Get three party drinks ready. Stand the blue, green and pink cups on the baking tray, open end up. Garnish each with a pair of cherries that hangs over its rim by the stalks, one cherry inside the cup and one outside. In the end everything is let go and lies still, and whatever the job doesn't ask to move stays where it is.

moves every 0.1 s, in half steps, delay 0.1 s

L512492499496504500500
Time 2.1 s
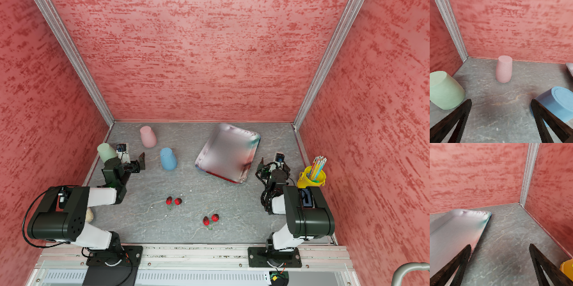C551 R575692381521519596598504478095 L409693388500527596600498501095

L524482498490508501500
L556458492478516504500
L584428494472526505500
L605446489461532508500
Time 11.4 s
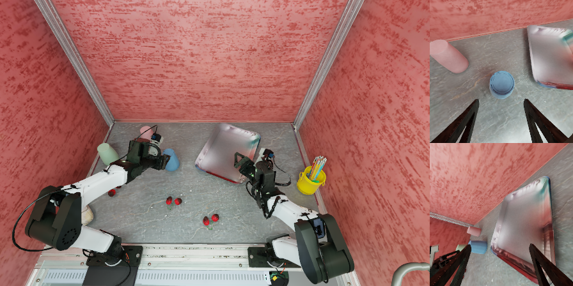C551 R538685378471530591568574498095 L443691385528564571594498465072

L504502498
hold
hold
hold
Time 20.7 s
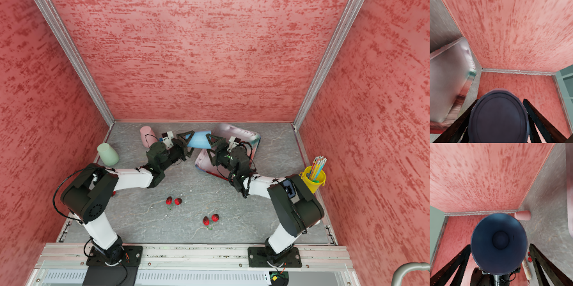C551 R497671388435503576500600496095 L482668393565499576498400500069

R486498520
R486496520
R486494521
R488494519
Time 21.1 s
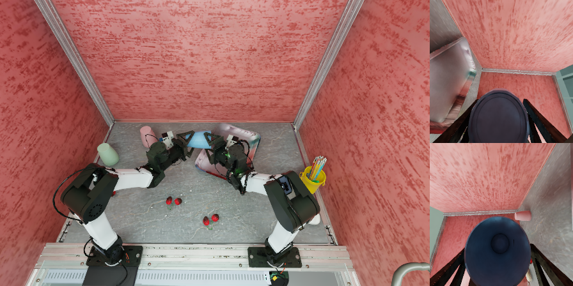C551 R495671391434504575500600496095 L482668393565499576498400500069

R493496513
R495498509
R497498508
R499498508
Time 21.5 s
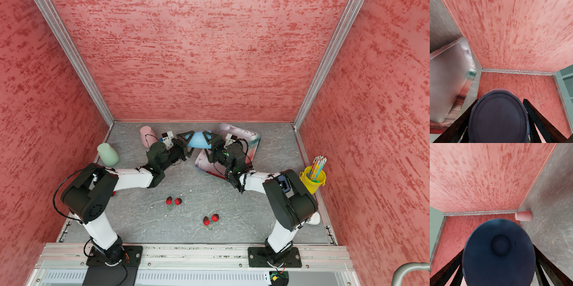C551 R494671392434503575500600496095 L482668393565499576498400500069

R499498508
R499498506
R498498504
R500498502
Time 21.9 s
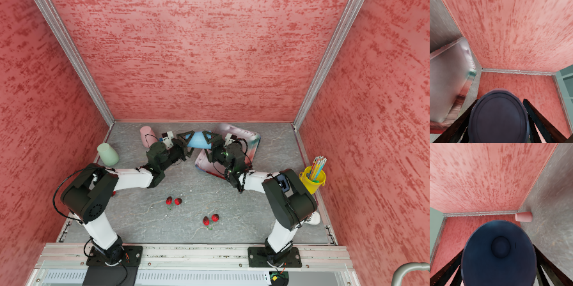C551 R494671393435503576500600496095 L482668393565499576498400500069

hold
hold
R500498500502500498473
R500498500502500498474
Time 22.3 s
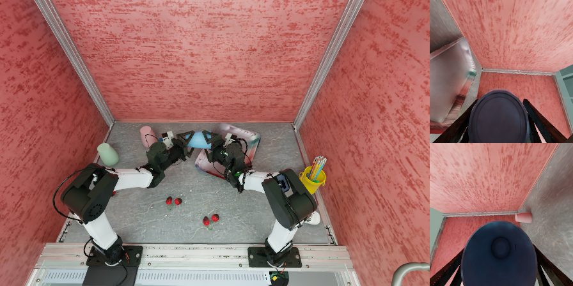C551 R494671393435503576501600496088 L482668393565499576498400500069

R500498500500500498486
R500498500500500500490
R500498500500500500490
R500498500500500500490
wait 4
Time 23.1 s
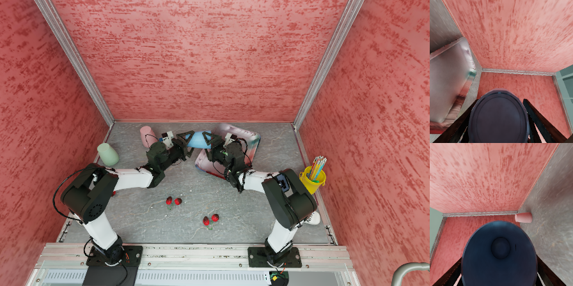C551 R494671393435503576501600496079 L482668393565499576498400500069

L500500500500500502527
L500500500500500502527
L500500500500500502518
R500492500
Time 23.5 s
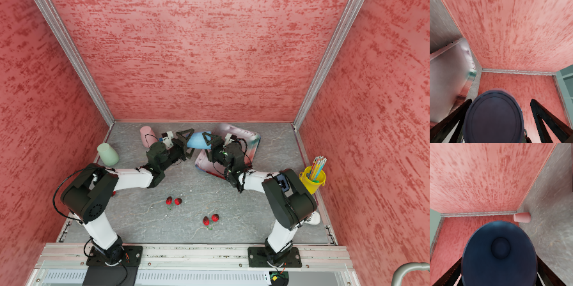C551 R494672393435505576502600495079 L482668393565499576499400500093

R500490500
R500490500
R502490500
R500490500
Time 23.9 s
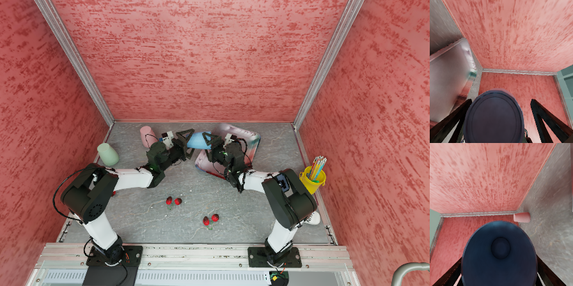C551 R494672393435505576502600495079 L482668393565499576499400500094

R508492499 L491492491502500496500
R514492499 L482486482503498494500
R532496499 L453488452
R548500497 L429476429506498495500
